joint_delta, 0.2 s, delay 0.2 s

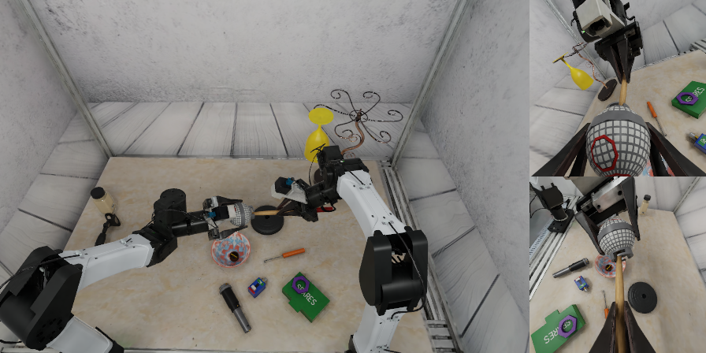R joints 10 104 91 -67 -51 -82, 341 -113 218, -1 79 -61, 99 8 10, 11. L joints -29 91 46 29 38 38, 330 -1 216, 36 -91 -20, -85 -23 -47, 64. Camera -131 -80 895, 66 2 -75, 2 -100 -1

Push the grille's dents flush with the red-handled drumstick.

R496498501505510506489 L554459465470534520489
